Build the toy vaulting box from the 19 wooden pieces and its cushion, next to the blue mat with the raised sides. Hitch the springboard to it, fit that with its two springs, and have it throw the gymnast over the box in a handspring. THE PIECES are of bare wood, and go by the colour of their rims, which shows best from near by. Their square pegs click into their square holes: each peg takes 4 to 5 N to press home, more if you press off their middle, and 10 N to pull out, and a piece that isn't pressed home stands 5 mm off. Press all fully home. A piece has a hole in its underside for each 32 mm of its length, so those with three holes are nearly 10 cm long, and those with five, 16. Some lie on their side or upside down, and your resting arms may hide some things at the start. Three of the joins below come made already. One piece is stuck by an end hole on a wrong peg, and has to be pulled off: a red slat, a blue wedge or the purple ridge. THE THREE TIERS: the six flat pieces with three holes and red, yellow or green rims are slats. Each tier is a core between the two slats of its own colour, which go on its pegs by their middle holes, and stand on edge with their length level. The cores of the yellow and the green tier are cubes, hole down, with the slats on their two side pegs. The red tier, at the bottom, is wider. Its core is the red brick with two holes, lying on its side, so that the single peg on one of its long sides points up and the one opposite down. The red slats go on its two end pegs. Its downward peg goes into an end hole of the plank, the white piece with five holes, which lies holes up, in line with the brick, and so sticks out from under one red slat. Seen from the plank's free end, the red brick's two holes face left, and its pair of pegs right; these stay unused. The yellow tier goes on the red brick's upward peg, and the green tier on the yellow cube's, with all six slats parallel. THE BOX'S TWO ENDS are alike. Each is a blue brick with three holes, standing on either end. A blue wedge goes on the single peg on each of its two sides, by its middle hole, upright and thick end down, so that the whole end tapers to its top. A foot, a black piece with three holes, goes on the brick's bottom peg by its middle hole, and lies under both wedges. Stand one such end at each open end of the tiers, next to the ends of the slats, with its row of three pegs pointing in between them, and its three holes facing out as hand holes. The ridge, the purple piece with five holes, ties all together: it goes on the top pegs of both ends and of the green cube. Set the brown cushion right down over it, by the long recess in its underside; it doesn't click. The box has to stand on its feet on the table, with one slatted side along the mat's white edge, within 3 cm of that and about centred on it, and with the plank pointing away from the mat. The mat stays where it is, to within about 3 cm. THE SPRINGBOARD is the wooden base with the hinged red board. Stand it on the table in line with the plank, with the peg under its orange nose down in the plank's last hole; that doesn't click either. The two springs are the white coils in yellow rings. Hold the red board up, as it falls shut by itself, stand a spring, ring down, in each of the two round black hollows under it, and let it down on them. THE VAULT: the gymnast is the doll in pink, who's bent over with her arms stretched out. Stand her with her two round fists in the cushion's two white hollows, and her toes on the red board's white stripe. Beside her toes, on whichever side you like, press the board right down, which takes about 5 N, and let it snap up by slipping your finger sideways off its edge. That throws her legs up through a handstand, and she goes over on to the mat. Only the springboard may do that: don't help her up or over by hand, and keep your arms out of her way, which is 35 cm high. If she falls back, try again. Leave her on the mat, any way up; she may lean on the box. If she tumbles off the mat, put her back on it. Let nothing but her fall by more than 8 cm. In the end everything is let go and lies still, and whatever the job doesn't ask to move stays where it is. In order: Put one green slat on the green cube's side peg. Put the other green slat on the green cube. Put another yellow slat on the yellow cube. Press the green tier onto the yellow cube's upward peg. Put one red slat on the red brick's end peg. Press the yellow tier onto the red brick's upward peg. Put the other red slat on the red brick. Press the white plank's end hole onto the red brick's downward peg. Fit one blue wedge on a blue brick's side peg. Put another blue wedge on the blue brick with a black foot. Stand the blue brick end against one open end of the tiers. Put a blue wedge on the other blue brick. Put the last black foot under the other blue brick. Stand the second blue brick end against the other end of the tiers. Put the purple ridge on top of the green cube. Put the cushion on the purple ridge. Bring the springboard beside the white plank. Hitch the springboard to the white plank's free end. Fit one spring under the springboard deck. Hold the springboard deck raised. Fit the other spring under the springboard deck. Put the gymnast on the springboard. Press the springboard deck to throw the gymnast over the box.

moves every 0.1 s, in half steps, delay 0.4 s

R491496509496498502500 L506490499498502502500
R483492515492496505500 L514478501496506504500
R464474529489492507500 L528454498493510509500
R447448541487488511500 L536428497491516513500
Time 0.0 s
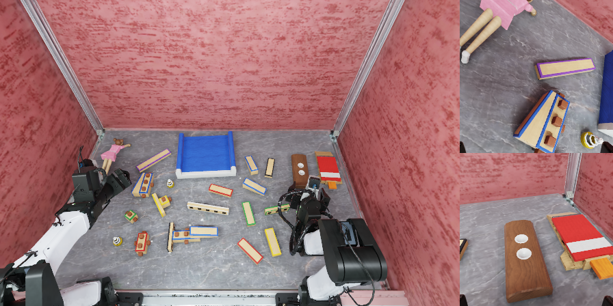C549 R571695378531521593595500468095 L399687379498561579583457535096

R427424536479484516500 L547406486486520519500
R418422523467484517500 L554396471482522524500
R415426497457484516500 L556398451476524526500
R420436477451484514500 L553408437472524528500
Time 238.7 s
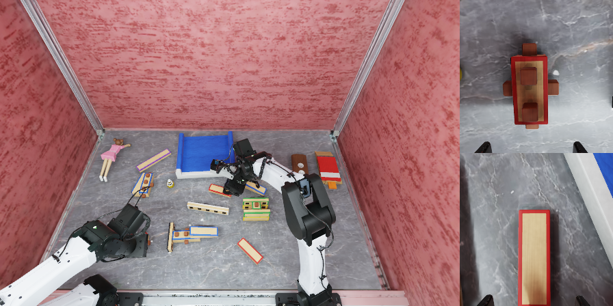C549 R498707383454587518535499594057 L423704325500597523600499503058

L500494500
R496506500 L498504504
R492512503 L499512506
R488518503 L499520508
R484524503 L499526508502500498500
R480530504 L501530510
R480534504 L503532514
R480534506 L505532514
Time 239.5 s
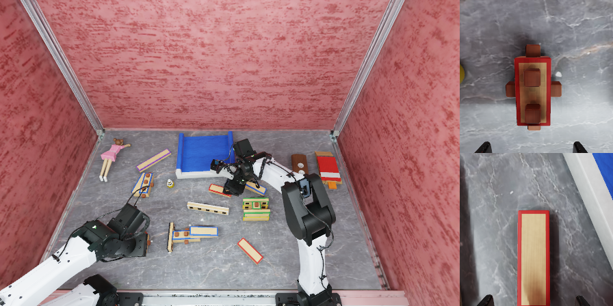C549 R497708384453587518535499594057 L423705326500597524600499505058

R482530506 L507530513
R484526505 L507526513
R486520505 L507520511
R486518505 L507516511
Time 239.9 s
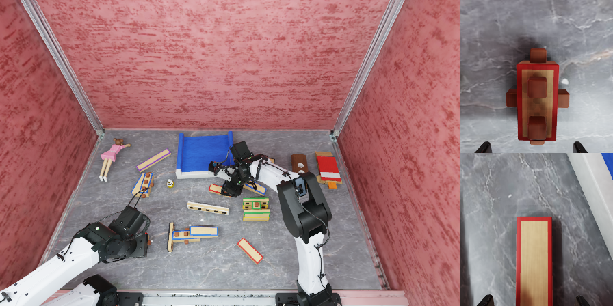C549 R495712384454587518534499594057 L422710327499597524600499507058

R486520503 L509518509
R486518503 L506520505
R488516503 L506518503
R490514503 L506514503
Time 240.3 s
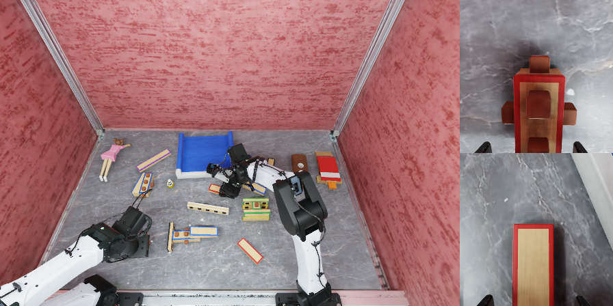C549 R493715385454587518535499594057 L422713328499597524600500507058

R492510503 L506510503
R494508503 L506508501
R494506501 L506506499
R494506501 L506504497
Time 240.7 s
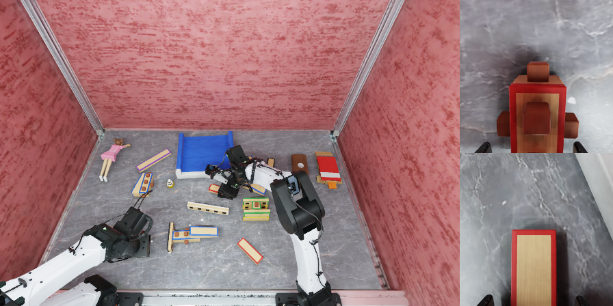C549 R492717385453587518535499594057 L422716329499597524600500507058

R494506501 L504506498
R494506501 L504506498
R494506501 L504506496
R494506501 L504506496
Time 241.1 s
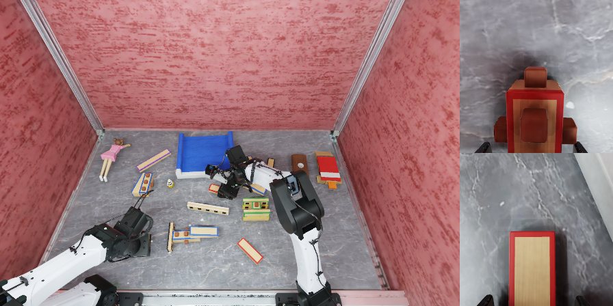C549 R492717385453587518535499594057 L422716330499597525600499507058

R496504500 L504506496
R496500502 L504506496
R498496504 L504506496
R498494504 L504504496
R498494504 L506504497
R498494504 L506502499
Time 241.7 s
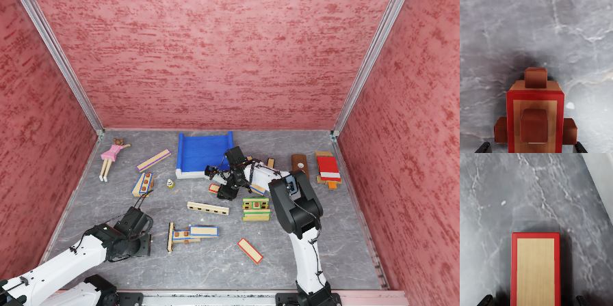C549 R492719385454587517535500594057 L422716330499597525600499507058

R498494504 L504500500
R498494504 L504502500
R498494504 L504502498
R498494504 L504502498
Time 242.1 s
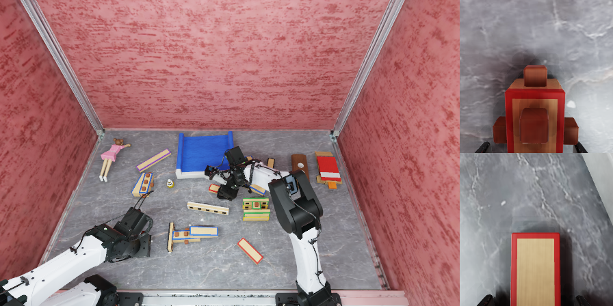C549 R492719385454587517535500594057 L422717329500597524600499506058

R498494504 L504502498
R498494504
R498496504
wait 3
R500500500500500500460 L500500500500500500460
R500500500500500500460 L500500500500500500460
R500500500500500500461 L500500500500500502461
R500500500500500500470 L500498500500500502470
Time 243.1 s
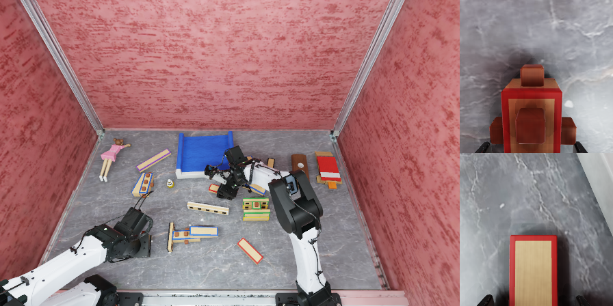C549 R491718385454587518535499594057 L423717329500597524600498505058

R500500500500500500470 L500498502500500502470
R500500500500498500470 L498498502500498502470
hold
hold
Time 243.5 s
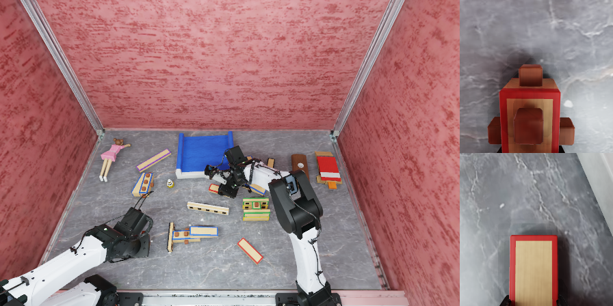C549 R492718385454587518535499594030 L423717329501597524600498505031

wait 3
R500486498 L498484502
R500472498 L500470502
R500442496498502502490 L500444504502500502490
R499418494496504502490 L503420508504502502490
R497398484491516507490 L511412517513510511490
R494378476485530513490 L516416523518518523490
R491382467479540518490 L522444524523522530490
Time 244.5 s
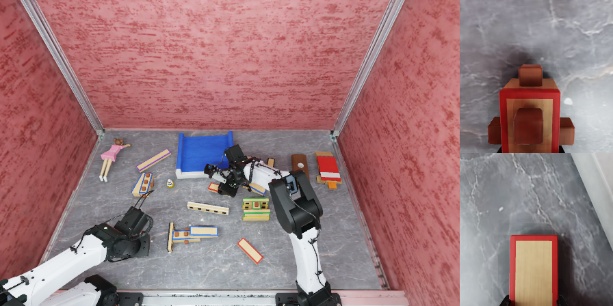C549 R491716386454587518535499594030 L423714329500597523600499505031

R487396463476544520490 L523464530527520532490
R483418461472546520490 L527478536533520529490
R483434461468546523490 L536476543540520527490
R483440461468548523490 L549470554548520520490
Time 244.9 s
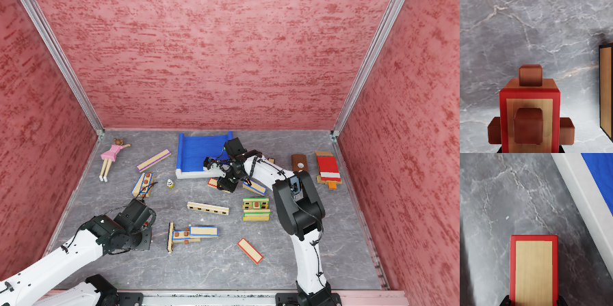C549 R491705385454587517544505590030 L429702333498595531600504494031

R483436463468548525490 L555468560552520516490
R483434461468548525490 L559464561553518512490
R484438459468546525490 L561464561553518512490
R484444457466546525490 L565462557555520513490
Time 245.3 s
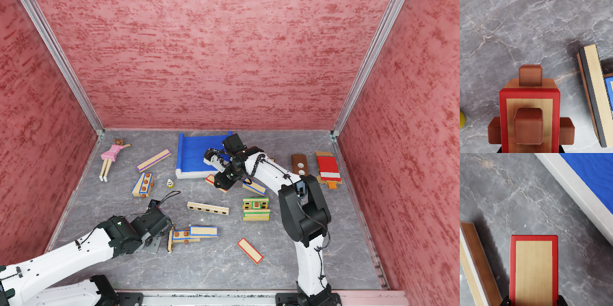C549 R488699382452586516562520576030 L435702335490590543595521479031

R486448455464546523490 L567462554555520513490
R486450453464546523490 L567458551557520513490
R486450455464544523490 L564458547557518513490
R488450455464544523490 L551460538551512512490
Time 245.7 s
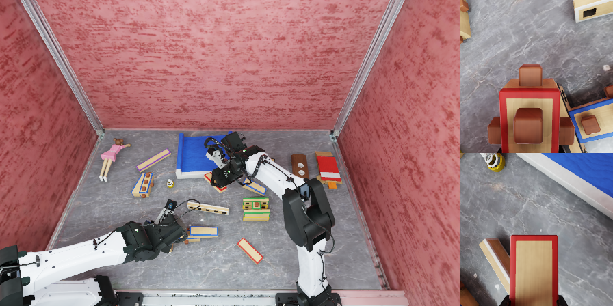C549 R485692379448584517575535556030 L445700341491578562590533472031

R486448457464544523490 L541460531547508508490
R488450455462544523490 L526462526539502505490
R486450455462544521490 L516466521530500503490
R488450455462542521490 L505474516522498502490
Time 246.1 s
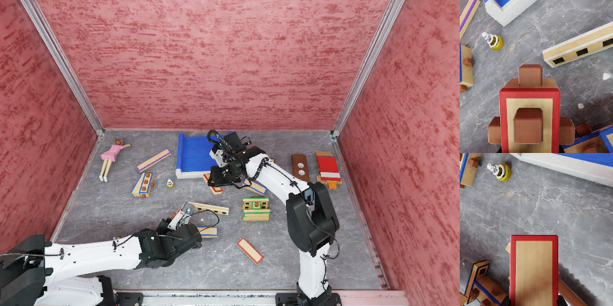C549 R483688376445582515581549531030 L456698346496562578583546468031

R488450455462542521490 L499478512516498501490
R486454451460542522490 L497484508512496501490
R484460449462540521490 L495486506510496501490
R486468457471530517490 L495486506508496499490
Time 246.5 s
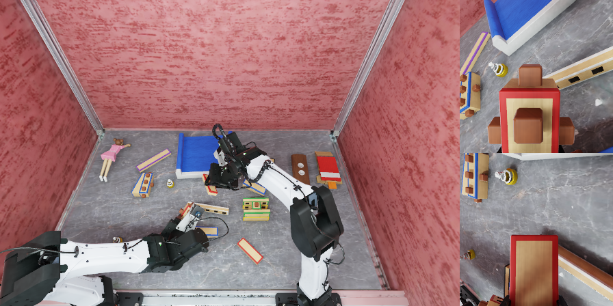C549 R480683373442580514581559504030 L460695348498552586581551471031

R487474461479522514490 L495486506508496499490
R485478469487516513490 L495488506508496499490
R485478471491514513490 L495486506508496499490
R486476473493512513490 L495488506508496499490
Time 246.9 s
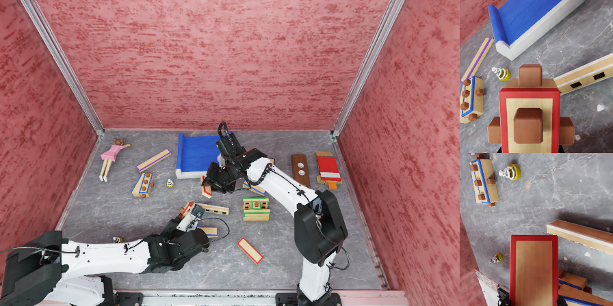C549 R478680368439578511575562477030 L461695348498550586581552472031

R488472481499508512490 L495488506508496499490
R489474485501506512490 L495488506508496499490
R489476485505504512490 L495486506508496499490
R489480483505502510490 L495486506508496499490
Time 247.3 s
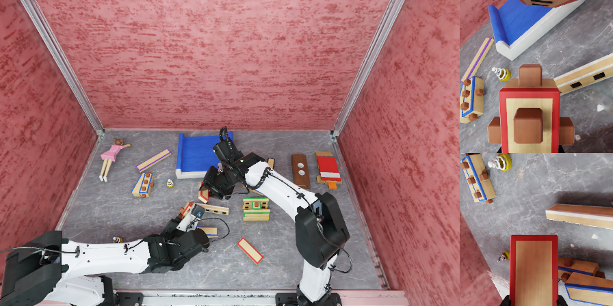C549 R476681364439578509572560466030 L461695348498550586581552472031

R491478485507500509490 L495488506508496499490
R493474491507500509490 L496490504506498499490
R498472496509502509490 L496490504506498499490
R500472496509502509490 L496492504
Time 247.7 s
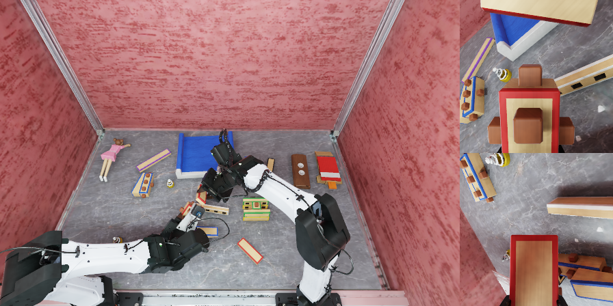C549 R475682362438578508570560463030 L460694348497550587581552473031

R500472496509500507490 L494492504
R499472494507500507490 L494492504
R500472496509500507490 L494492503
R500472496509500507490 L494492503
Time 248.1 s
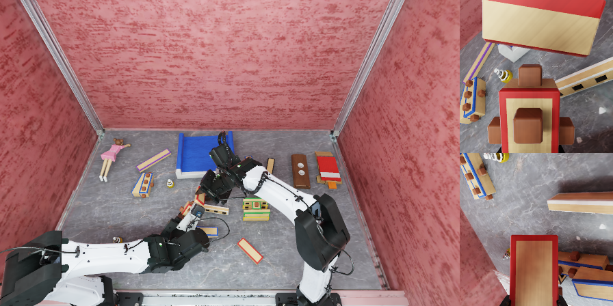C549 R474682362437577508570561462030 L461694349497549587581552473031

R500472496509500507490 L494492504
R499472494507500507490 L494492504
R500472496509500507490 L494492504
R500474496507500507490 L494492503
R500482496504500506490 L494492503
R500486496504500504490 L496494502
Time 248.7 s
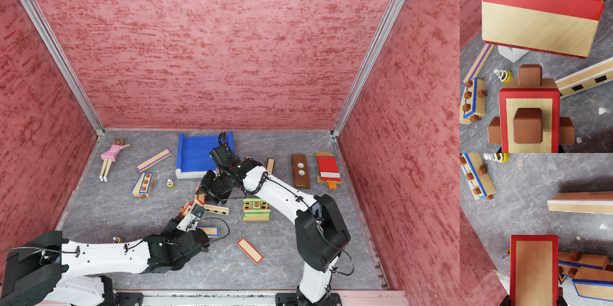C549 R474682362437577509570561462030 L461694349497549587581552473031

R499488494 L496494502
R499488494 L496494502
R502488496 L496494502
R502488496 L496494502
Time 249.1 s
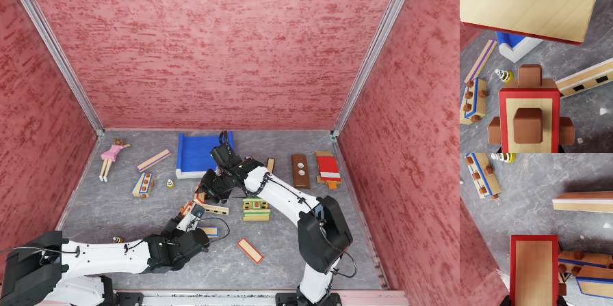C549 R474680362436576510569562463030 L460694349497548587581552474031

R502486496 L496494502
R502488496 L498494502
R502488496 L498496500
R502488496
R502486496504500504490
R502486498504500504490
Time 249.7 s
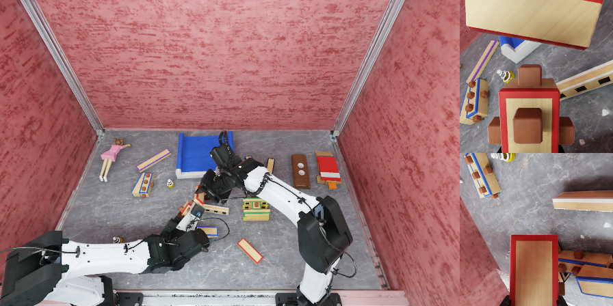C549 R474680362436576510569562463030 L460694349496548588581553475031

R500486498
R500490500
R500490500
R500490498
R500490498
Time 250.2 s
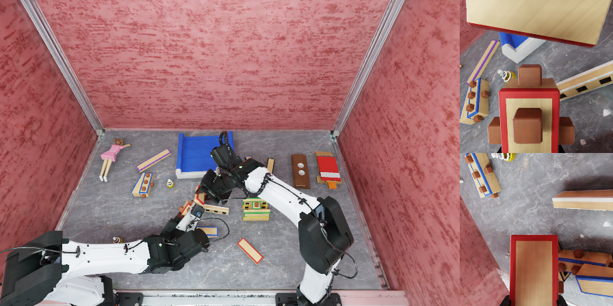C549 R474680361436576510569563463030 L460694349496547588581553475031

R500490498
R500490498
R500490498
R497492494
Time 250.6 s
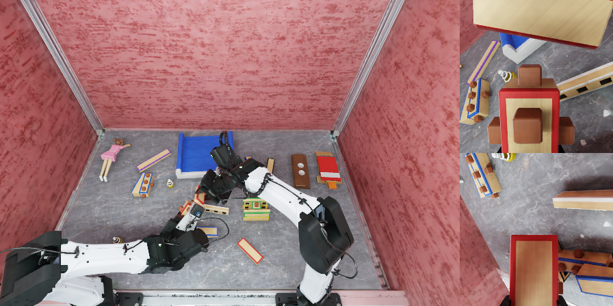C549 R474680361436576510569563463030 L460693349497547588581553475031

R495496490
R493500489502500504490
R491502489
R493502493
R496498494
R496496496
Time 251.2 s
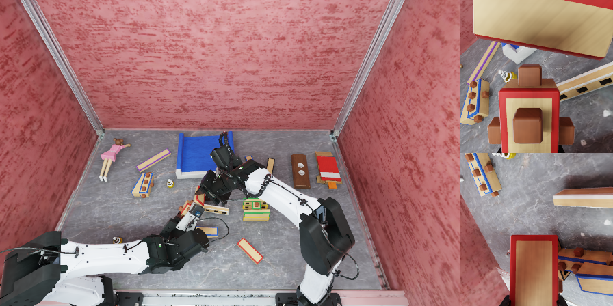C549 R473680360435576510568563464030 L460693349497547588581553475031

R498494500
R498494502
R500494504
R500494502
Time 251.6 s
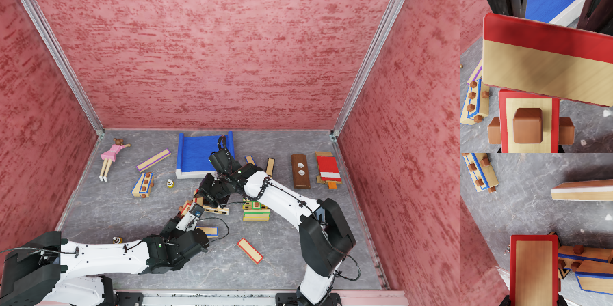C549 R473681358435575509568563463031 L460693349497547588581553475031

R502496502
R502496502
hold
hold
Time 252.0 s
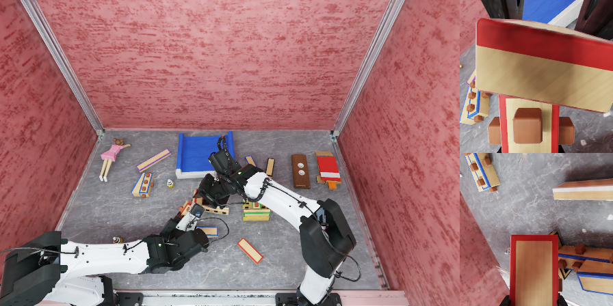C549 R472681358435575510568564464031 L460693349497547588581553475031

hold
hold
hold
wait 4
R496504496498500502490
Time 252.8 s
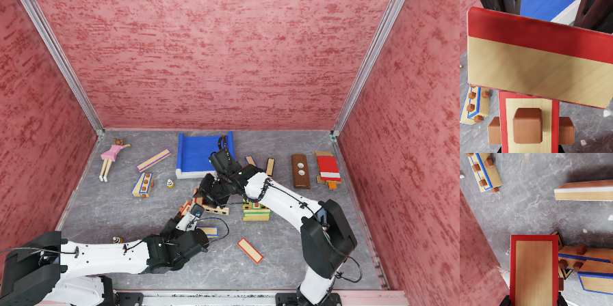C549 R472680358434575511568564464031 L460693349497547588581553475031

R493508493496500502490
R489510489 L502498502
R487510483496498502490 L502498502
R486508481496496502490 L504494504502500498490
R489508483494496501490 L508490503504500496490
R489504489496496502490 L510490503503500494490
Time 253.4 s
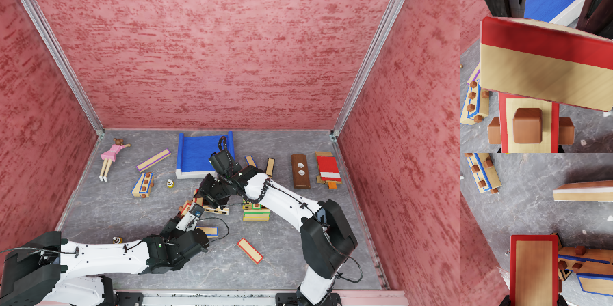C549 R472682358434575510567564463031 L460693349497547588581553475031

R484504495 L512490501501502494490
R480504498 L512490503501502494490
R478502502 L514490503501502494490
R468502505498496504490 L528482502503504488490
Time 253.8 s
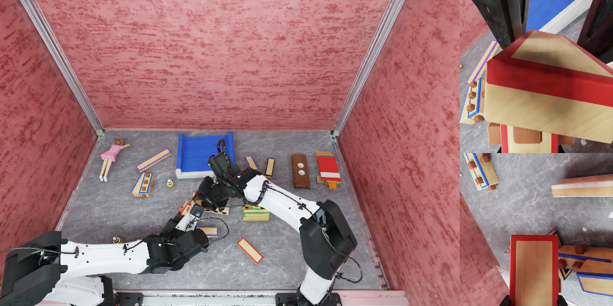C549 R471682357434575510567564463031 L460693349496547588581553475031

R458502508501494506490 L542474500504508482490
R469514509498496502490 L538468503506506479490
R481528508496498496490 L537464505508504479490
R482530504496498496490 L535464505508504479490
R486530501494498495490 L535466505508504481490
R478514500496496500490 L526482502503504488490
R472496496497492506490 L520498498497506494490
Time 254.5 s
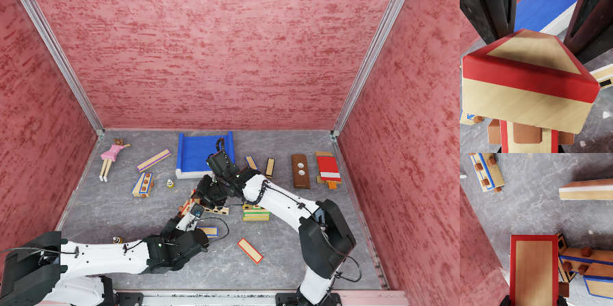C549 R470681358433573512566566464031 L460693349497546589582552475031

R472496496497492506490 L520498498497506494490
R472496496497492506490 L520498498497506494490
R470504499492482501490 L528488500499506490490
R468510501486472495490 L536478501503506484490
R470512497481464492490 L534478503503506484490
R479516490481462492490 L538480501503508484490
R487518485479462490490 L540480499503510484490
R490520481479462490490 L538480499503508486490
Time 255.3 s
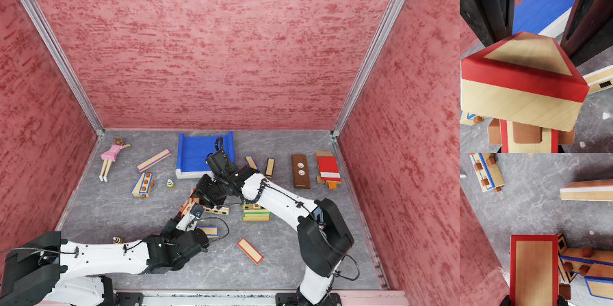C549 R469681359435575508569563465031 L459692349495546589582553477031

R493528462475470492490 L536474503505506484490
R497534446473478494490 L535468507506504481490
R499534446475486494490 L535468507506504481490
R499536440475484494490 L539458511510502475490
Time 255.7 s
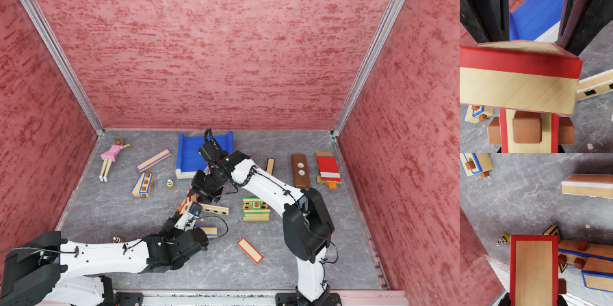C549 R467681359440580492578556472031 L458692350494545589582553479031

R496540432475482492490 L543448514514502471490
R496542426475480492490 L546442516515502469490
R495544422475480490490 L548438518515500467490
R495544422475480490490 L548438518517500464490
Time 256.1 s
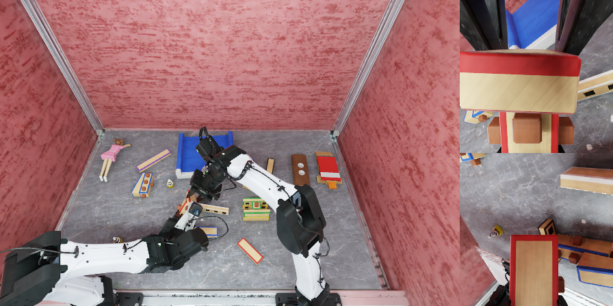C549 R467682359441580488580555475031 L459692350495545589583552479031

R495544422469490491490 L548438518517500464490
R497544422463498491490 L548438518517500464490
R496540428461492489490 L548436518517500462490
R492534432459482485490 L546434520517498460490
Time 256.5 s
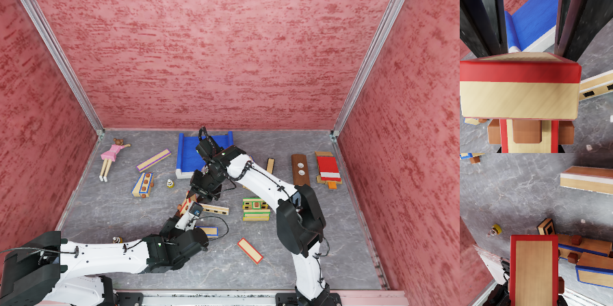C549 R467682358442580488580555476031 L459692350495545589582553478031

R492536432461482495490 L546434520519496460490
R496540430464484507490 L544436520517496462490
R498540428468488503490 L546436518517498464490
R496534428469490495490 L548434518519498462490
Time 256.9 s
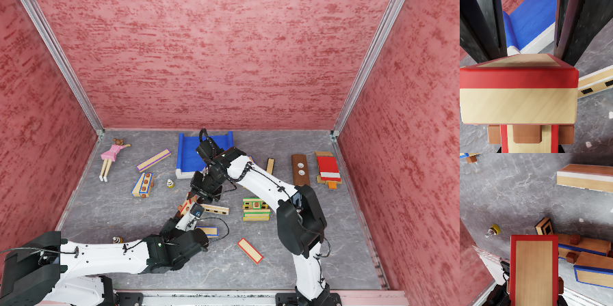C549 R467682358443581487581553475031 L459692349495545589581554477031

R496530432471488490490 L548430522521496460490
R496530432471488490490 L548430522521496458490
R496530432471488490490 L548428522521496458490
R496530432471488490490 L548428522521496460490
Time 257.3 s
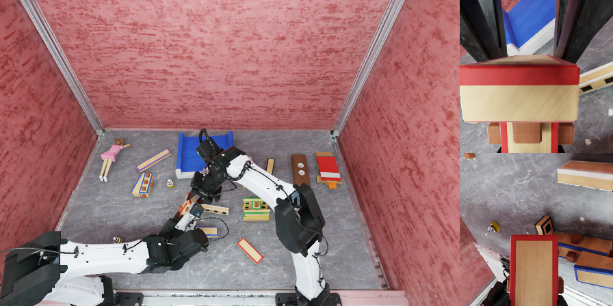C549 R467683358441579485580555475031 L459693349495547588580554476031

R496530432471488490490 L548428522521496458490
R496530432471488490490 L548428522521496458490
R496530432471488490490 L548428522521496458490
R496530432471488490490 L548430522521496460490
R497526442475490492490 L542440519517496464490
R498522452479492492490 L535452515514498471490
R501518462483494493490 L531462513512498475490
R501514470485496493490 L525472510508498481490
R504510478490496495490 L521480506507500485527
R505506486492498495490 L516488505503500490527
R507504491496500494490 L510496501501500494523
R508500499496502496490 L502504498498500500500
R508500501 L500508496
R508500501 L498506498
R520496502502502496490 L499504488
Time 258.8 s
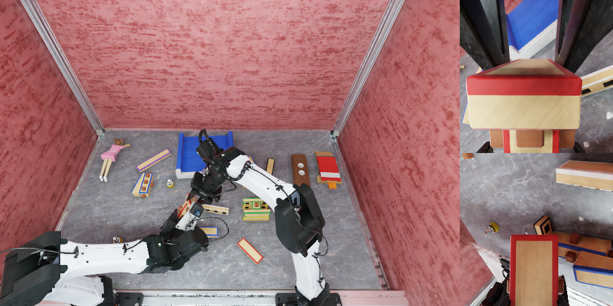C549 R467684357441580485580554475031 L460692349496546589582552476056

R535490505506500496490 L500500480
R561482509513500491490 L499492468
R585474513523498490490 L501484460
R577476509519498490490 L496482472
R585478505521496488490 L492482473496494502500
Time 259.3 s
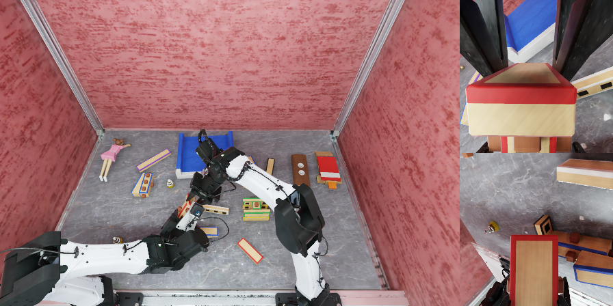C549 R467684357442580485581554476031 L460692348497546589582552476056

R588486500521494484490 L489484467495494506500
R604492497522494480490 L490480459495496506500
R586492499517496483490 L489486469497496506500
R586490499516494481490 L488498479487496513500
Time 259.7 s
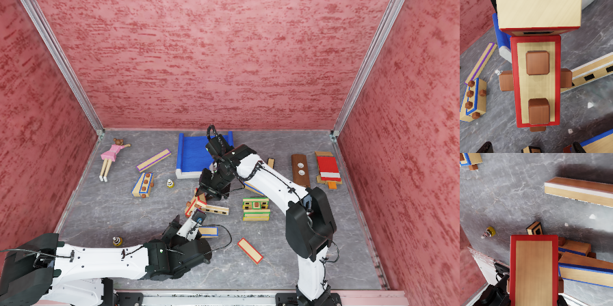C549 R476679360443582495581556482031 L462691343499547588582551473056

R590494496518492478490 L493506485479496518500
R606496493518492476490 L506508481471500519500
R590498490514496479490 L505520484473500518500
R590496490514494479490 L501532488470502521500
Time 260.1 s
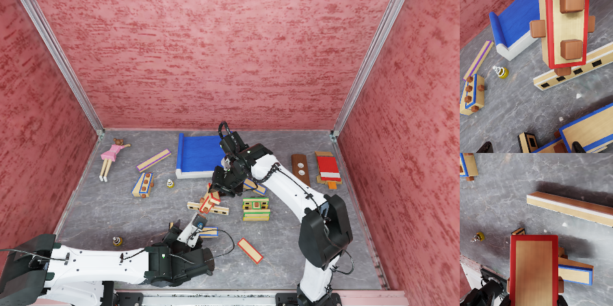C549 R487676361447585505584553489031 L463688337500550587582550472056

R591498488514492475490 L503538494466506521500
R605502485516492473490 L512538497462508519500
R589502486510494475490 L510532497467508517500
R589502482510492475490 L516534499465512517500
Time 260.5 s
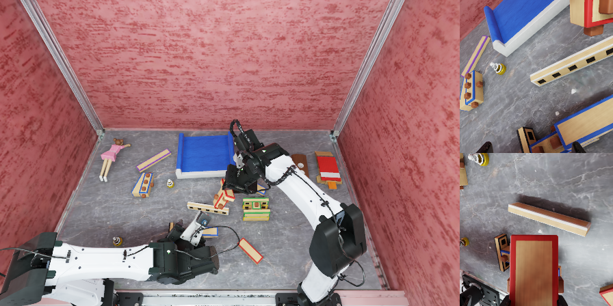C549 R498673363453587514588548496031 L466687336498557582580550467056

R591500482510490473490 L518536500463514517500
R605502479511492469490 L525538506461516515500
R588504478508494473490 L518532500467514513500
R586502475506492471490 L522532500467518511533
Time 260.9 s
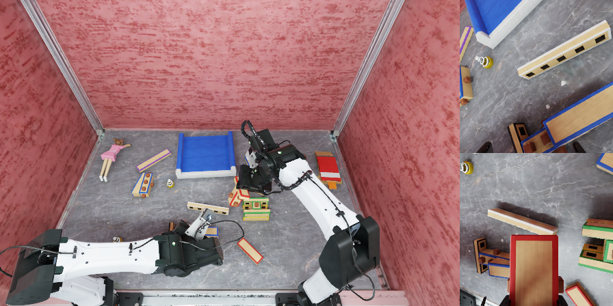C549 R510671362460589521591540503031 L469689337498567575578548459056

R590504472503490470490 L528530504466520507533
R606506471503492466490 L537530511464522505517
R586508471502494472490 L531526505470520505500
R580506469500492472490 L543528506468528501500
